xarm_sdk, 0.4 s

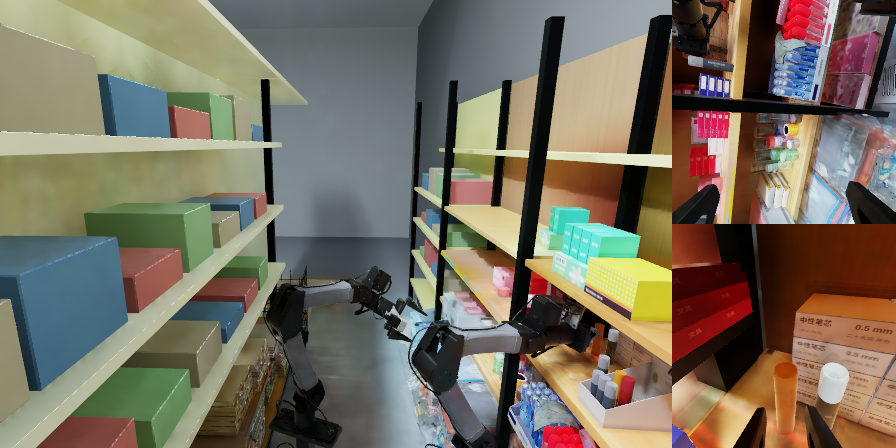R 252 -510 82, 67 -74 -11, -74 -67 0, 30. L 224 -53 15, 7 -90 -43, -31 39 -87, 92. Camera -841 -213 574, 91 37 -21, 38 -93 0
right.set_servo_cartesian([251.9, -509.6, 82.4, 179.6, -83.7, -47.3])
right.set_gripper_position(273)
left.set_servo_cartesian([223.8, -52.8, 14.5, -116.2, -14.6, -168.6])
left.set_gripper_position(848)

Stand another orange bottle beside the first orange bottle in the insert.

right.set_servo_cartesian([261.3, -521.0, 83.2, 181.1, -83.6, -48.7])
right.set_gripper_position(264)
left.set_gripper_position(846)
